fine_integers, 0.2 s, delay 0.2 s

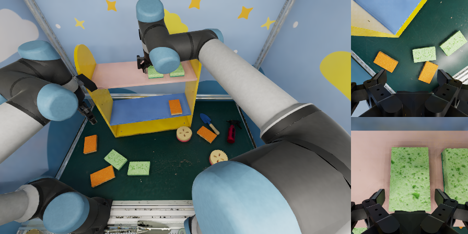R 531 32 429, 41 8 -91, 18 -98 0, 85. L 330 311 328, 2 0 -100, -64 -77 -1, 85. Camera -49 -58 800, 63 -1 -78, 0 -100 2
53096,3204,42935,-30164,-2722,-6674,8480,33038,31054,32843,-29491,10638,-222,8495

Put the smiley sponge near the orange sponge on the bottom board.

48102,1499,43872,-30003,-2406,-7400,8467,33037,31054,32837,-29491,10639,-221,8493
